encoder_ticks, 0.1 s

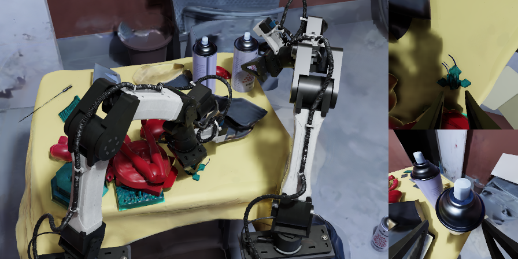R joints -18 125 90 -18 -58 -48, 523 -247 126, 56 72 -42, 78 -62 -1, 94. L joints -46 108 69 -43 3 20, 245 -37 35, 5 -13 -99, -92 -40 0, 37. Camera -576 51 1125, 65 -8 -76, -12 -99 0
1849,3471,3070,1846,1383,1505,94,1523,3275,2831,1556,2083,2276,37

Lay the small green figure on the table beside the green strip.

1867,3490,3075,1887,1412,1546,94,1522,3287,2801,1613,2082,2273,36
